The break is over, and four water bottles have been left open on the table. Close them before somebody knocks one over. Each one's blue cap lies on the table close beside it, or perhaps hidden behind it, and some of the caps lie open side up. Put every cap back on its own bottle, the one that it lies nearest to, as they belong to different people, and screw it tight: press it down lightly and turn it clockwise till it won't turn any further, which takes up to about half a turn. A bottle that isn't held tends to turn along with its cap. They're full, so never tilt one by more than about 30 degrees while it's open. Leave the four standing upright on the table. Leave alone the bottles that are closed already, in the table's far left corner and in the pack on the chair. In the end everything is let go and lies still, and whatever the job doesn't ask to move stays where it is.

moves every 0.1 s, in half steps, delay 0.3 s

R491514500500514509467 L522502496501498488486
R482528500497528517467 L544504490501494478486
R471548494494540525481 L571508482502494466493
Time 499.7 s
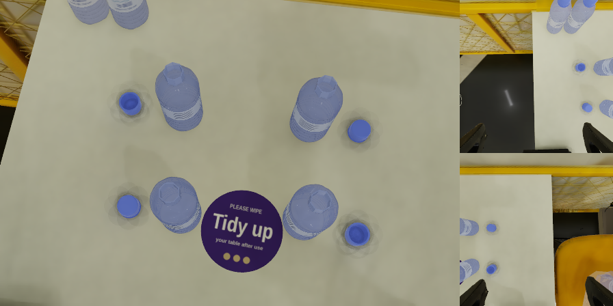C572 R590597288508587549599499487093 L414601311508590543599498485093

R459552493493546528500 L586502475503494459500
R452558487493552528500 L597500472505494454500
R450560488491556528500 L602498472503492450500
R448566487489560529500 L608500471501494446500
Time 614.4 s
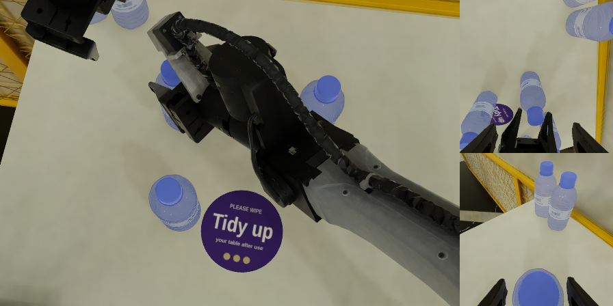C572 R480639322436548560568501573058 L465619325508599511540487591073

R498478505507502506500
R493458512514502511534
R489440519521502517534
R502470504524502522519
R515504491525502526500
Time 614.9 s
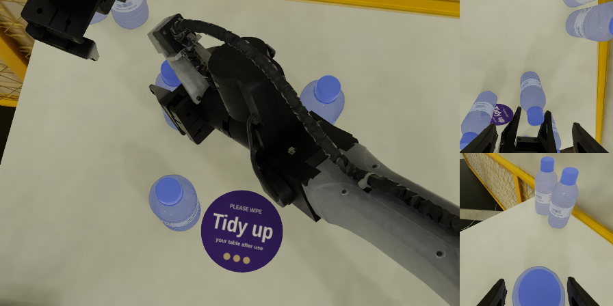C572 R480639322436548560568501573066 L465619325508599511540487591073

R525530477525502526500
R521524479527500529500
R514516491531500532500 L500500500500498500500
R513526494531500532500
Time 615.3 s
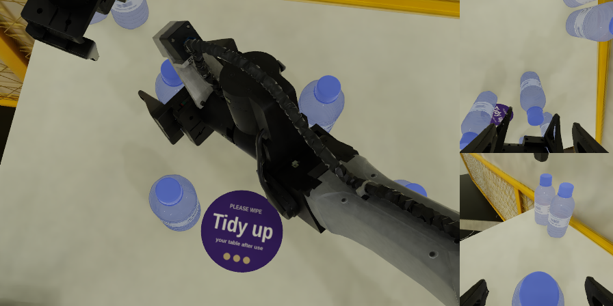C572 R481640321433537564569499573092 L465619325508599511540487591073

R508538498527500529500 L509504496498496501500
R502540504526500527500 L519508493
R493538510523500527500 L532514487496496502500
R489536514522500523500 L542518482495498503500
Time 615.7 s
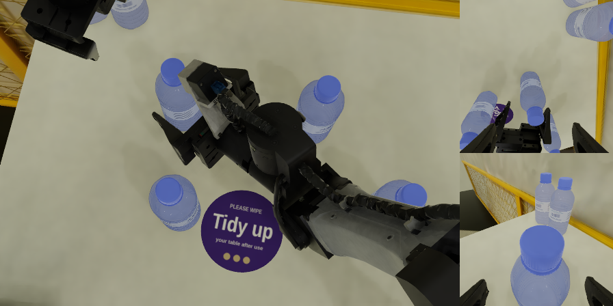C572 R483648318429523567569499573092 L465619325508599511540487591073

R484526518518500520500 L547520482495498503500
R480512523517500518500 L547522482495496503500
R485502516514500516500 L543522480495496503500
R494504505509500509500 L542520480495496503500
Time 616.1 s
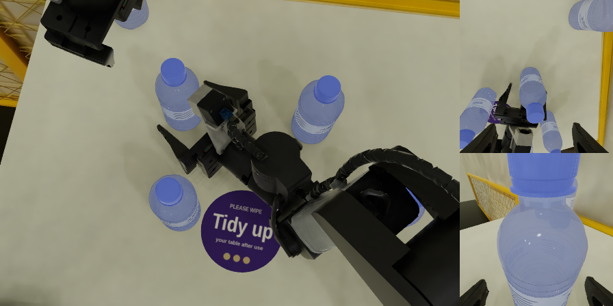C572 R482660319428513568569500573092 L471622324507599510540488591073

R500506500504500505500 L538516482
R502504499 L533514485497498504500
R502506499 L519510489
R499510498 L508504494
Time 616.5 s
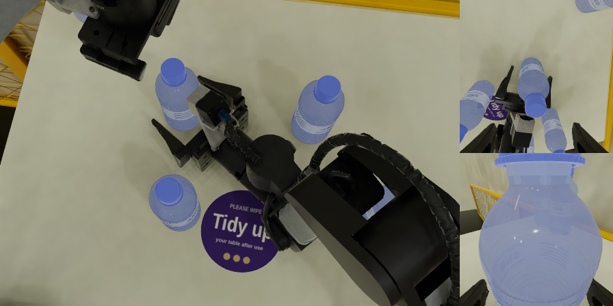C572 R480662322427504569569499573092 L478625321506600507541491591073

R499512498 L499502494
R499512498 L497500495
R502512499498500501460 L497500495
R502508499498500501460 L497500495
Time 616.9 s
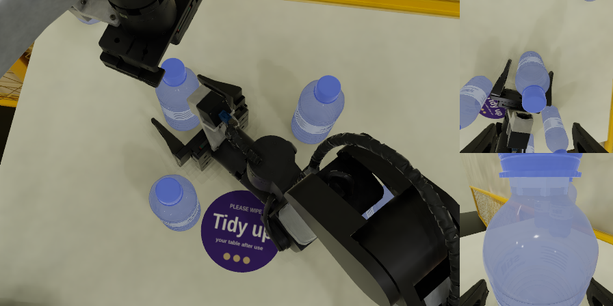C572 R480661322427502569569499573092 L482627320506600506541492591073

R500502500498500501460 L497500495
R499502498498500501460 L497500495
R499502498500500500460 L498502496
R500502500500500500460
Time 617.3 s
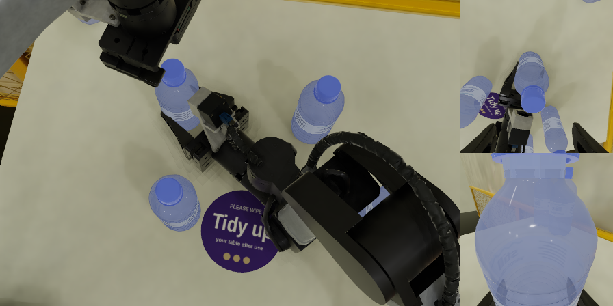C572 R480662322427503569569499573058 L482627320505600507540492591073

hold
hold
hold
hold
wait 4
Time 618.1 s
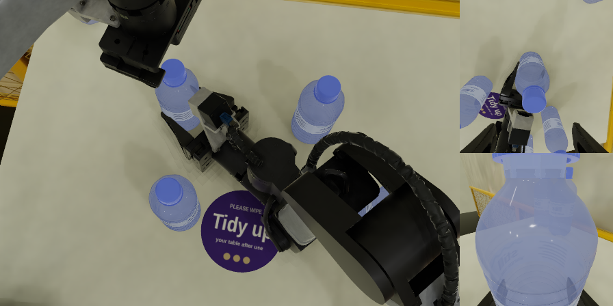C572 R480662322427502569569499573058 L482627320505600506540492591073

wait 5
R500500500 L504516505
L511534510496500502500
L513552514495500504500
L517564517495500503500
L511556510496500502500
L507542506498500501500
L508522507
L512508512506500495500
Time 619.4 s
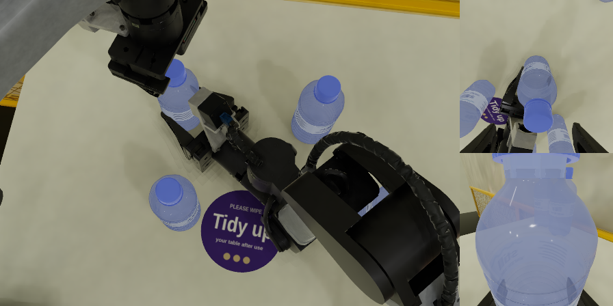C572 R480662322427502569569499573058 L481634319500600500540500592073

L515502513507500492500
L513498514507500492500
L513498514507500492500
L513494514507500492500
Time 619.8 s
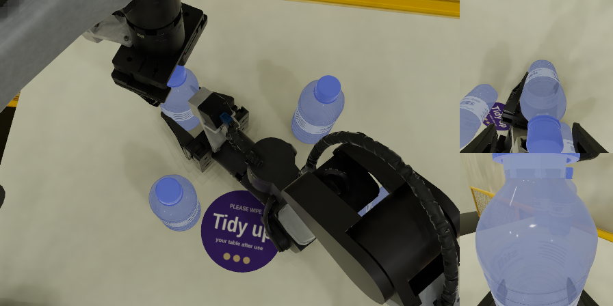C572 R480662322427502569569499573058 L481639318497600497540503592073

L511494510506500495460
L507494506505500496460
L504494503503500496460
L503494501501500497465
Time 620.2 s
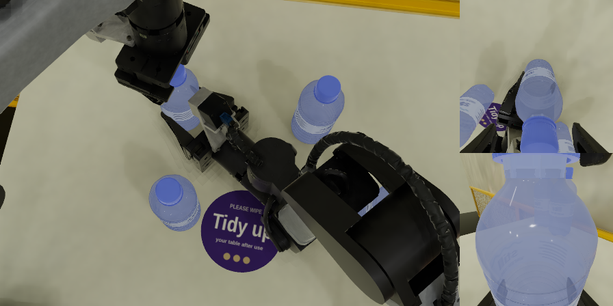C572 R480662322427502569569499573058 L482639319499600499540502592064

L500494500502500499470
L500492500502500499470
L500494500502500499470
L498512496496500502490
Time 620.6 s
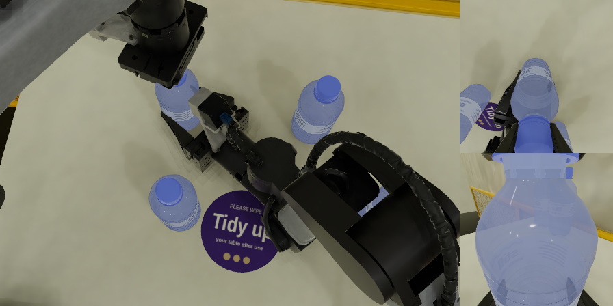C572 R480662322427502569569500573058 L482639320500600500540500592030

L497532495494498505490
L495540494492502506490
L493548490489506510490
L493550490487522510506
L492554488485538511500
L492556488484564512500
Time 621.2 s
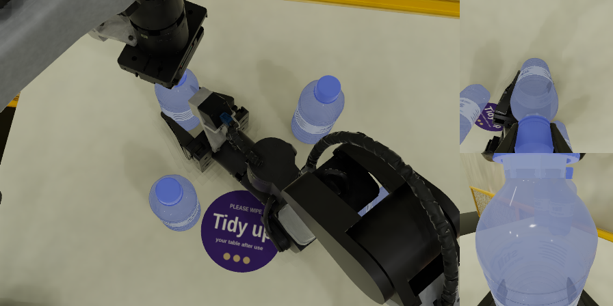C572 R480662322427502569569500573058 L482639320500600501540499592030

L490558489483584510500
L490558489483610510500
L490558489483628510500
L492552488485646509500
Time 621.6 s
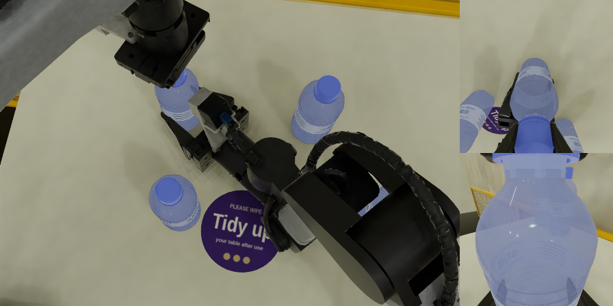C572 R480662322427502569569500573058 L482639320501600501555499584031

L493546490486660509500
L493544490486668509500
L493540490486674507500
L492544488484676508500
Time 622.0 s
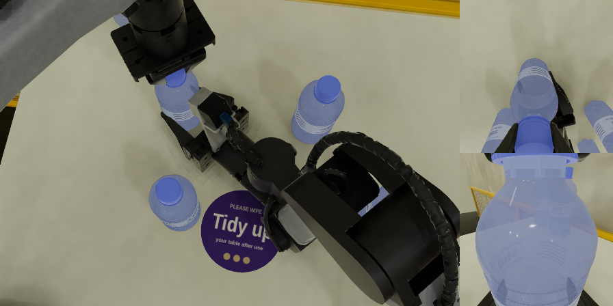C572 R480662322427502569569500573058 L482640320501600501592499539031

L490548487482678508500
L490540489486678507500
L491532491487678506500
L494524492489678505500
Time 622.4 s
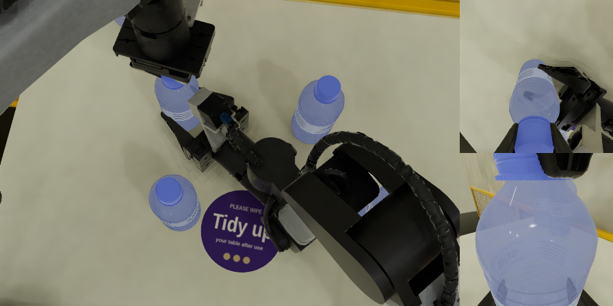C572 R480662322427502569569499573058 L482641320501600500592499461031

L495518494491680504500
L496512495495680504500
L496506497495682504500
R499500498500498500508 L496504497497674504490
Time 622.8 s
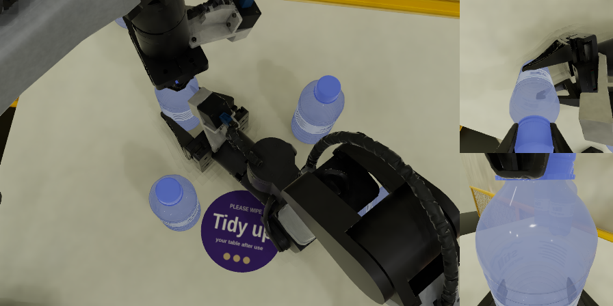C572 R480662322427502569569499573058 L482641320501600500535499406031

R496500497 L498502496496672502490
R496500495 L498500496496646502490
R496500495 L500498496496622502490
R498498496 L500494496498582501490
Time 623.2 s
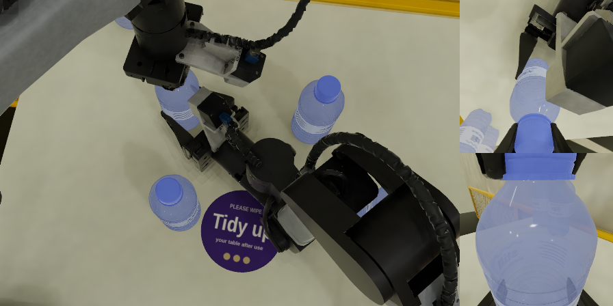C572 R480662322428502570570499572058 L481641321499600500466500406031

R498496496 L498490496498554501490
R498496496501498502490 L497488493496538502531
R498496496 L493484490495530503531
R499496498 L497472493496520500520
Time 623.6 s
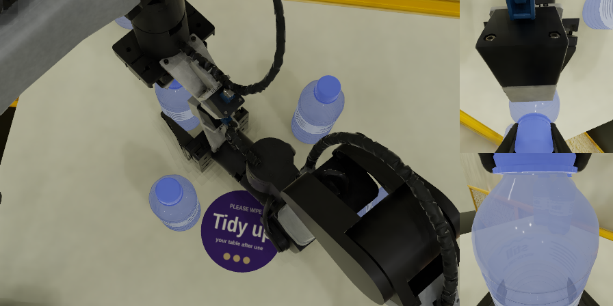C572 R480663322428503569569500572059 L482641321499600500427500431030

R500496500 L500464496497512499500
R503496501 L502452499502508495500
R504496503 L502446499506506493500
R503496501 L500466496503504496500
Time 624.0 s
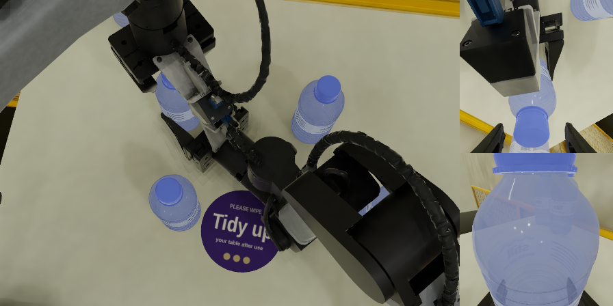C572 R480663322427503568568500573058 L481638321499600500419500441059

R503496501 L499480494
R501496502 L499488494
R501496502 L500490496
R501496502 L500488496
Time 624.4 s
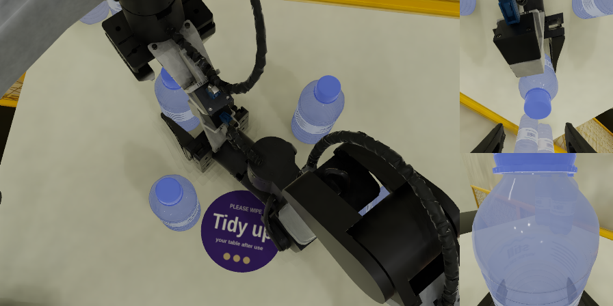C572 R480663322427503568568500573058 L482631322502600504419504442059

R501496502 L500488496
R501496502 L501488497
R501496502 L502492499
L502496499
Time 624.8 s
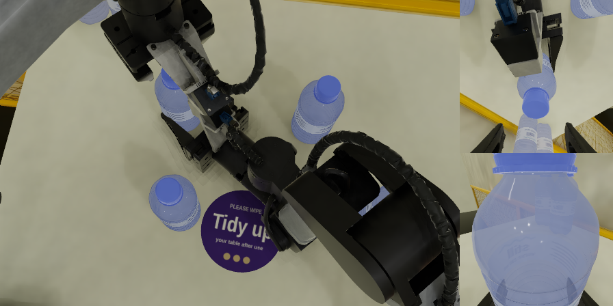C572 R480663322427503568568500573058 L482631321501600503419503442059

hold
hold
hold
hold
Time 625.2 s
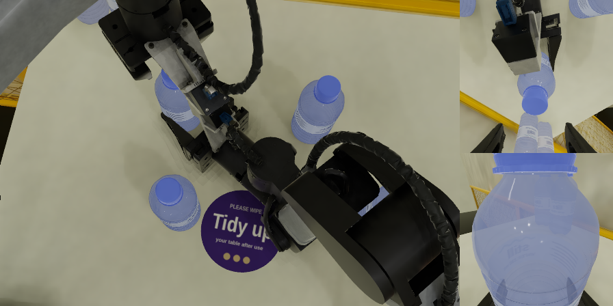C572 R480663322427503568569500573058 L482630321502600504418504443059

R500500500502500499536 L502494499
R500502500499500498536 L501490497
R505490496499500498523 L502480499503500496500
R509480491 L501478497503500496500
R521466484496498495500 L498470496504500494500
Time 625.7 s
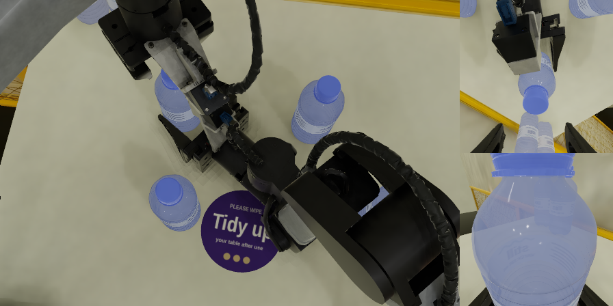C572 R480662322427502569569500573080 L482629321502600504418504443059

R528452480 L495462494506500493500
R543452469495498494500 L494462492506500493500
R554464459493498490500 L495464494506500495500
R559482457490498489500 L496478495
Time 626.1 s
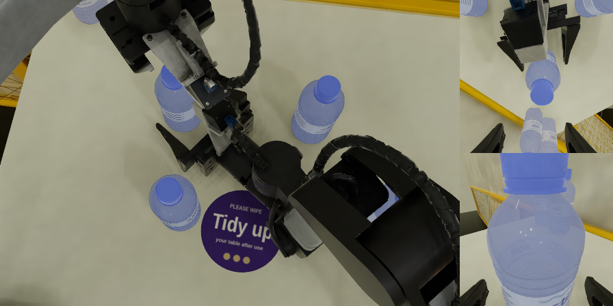C572 R482659320427503569569500573092 L483625322506600508418509443059

R554494459490498489500 L496490497502500499500
R538504469492498488500 L496500495
R527510477493498490500 L496504495
R515508489496496491500 L496506495
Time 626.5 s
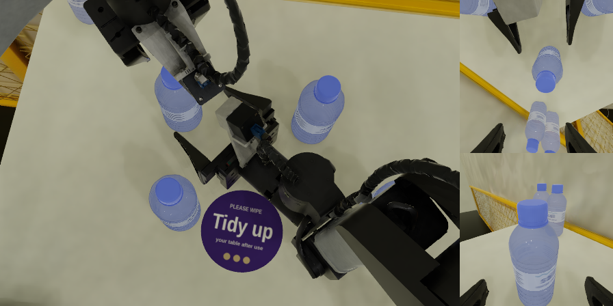C572 R491651313428505569569501572092 L483619322510599513418516444059

R507510497497496493500 L496508495
R504508500497498495500 L496508495
R503508501499498494500 L496508495
R502508499499498494500 L496508497
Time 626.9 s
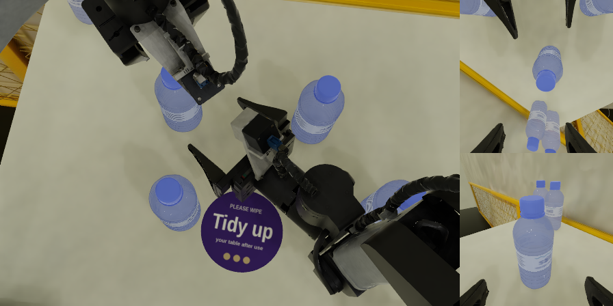C572 R495651309428509569570501572092 L483618322511599513418516444059

R502508499499498494500 L497508499
R502506499499498494500 L497506499
R503504501 L497506499
L500504500
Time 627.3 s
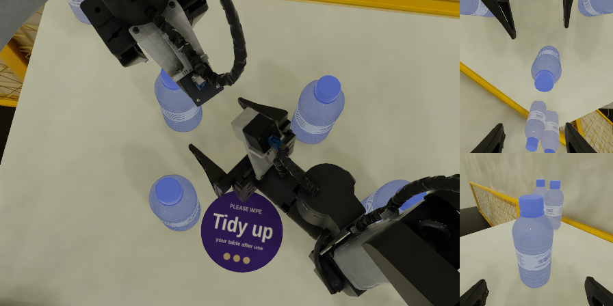C572 R495651309428509569570501572092 L482618321510599513418516444059

hold
hold
hold
hold
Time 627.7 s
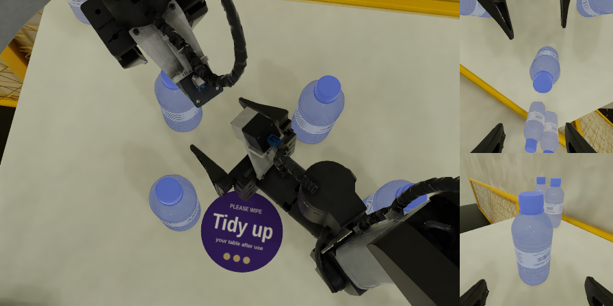C572 R495652309428511569569500572092 L482619321510599512418515444059

hold
hold
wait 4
L498504501
L498504501
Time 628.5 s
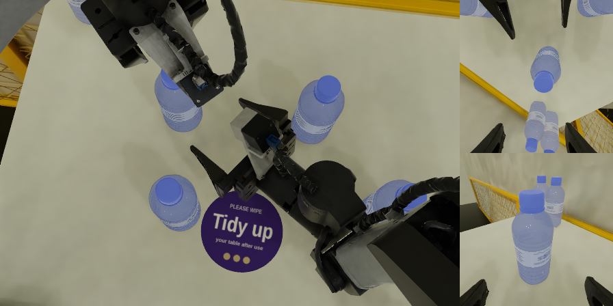C572 R495652309428512568569500572092 L482619321510599512418516444059

L498504501
L497504499
L497504499
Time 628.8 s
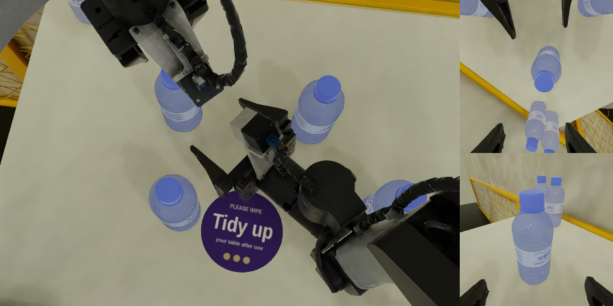C572 R495652309428512568569500572092 L482618321510599513418516444059

done
